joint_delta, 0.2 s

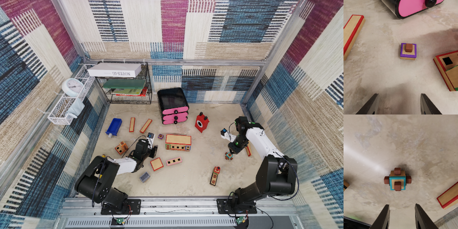R joints -5 89 68 -67 1 -41, 274 -334 96, 1 -3 -100, 59 -80 3, 36. L joints -23 87 25 25 -2 -1, 337 162 36, 73 -29 -61, -36 -93 1, 53. Camera -105 47 911, 63 -1 -78, -1 -100 1

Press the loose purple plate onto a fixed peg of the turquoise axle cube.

R500506502494486500499 L496587514642526521501
